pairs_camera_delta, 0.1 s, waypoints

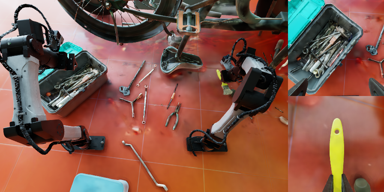R 461 -92 926, -4 22 98, 99 -14 7, 12. L -343 -136 687, 3 -1 100, 100 3 -3, 94. Camera 860, -1 -45 -89

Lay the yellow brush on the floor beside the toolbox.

R: position x=-20 y=+9 z=-4 rotation rx=-0.4 ry=+0.2 rz=-0.1 grip=-12 | L: position x=+0 y=+0 z=+0
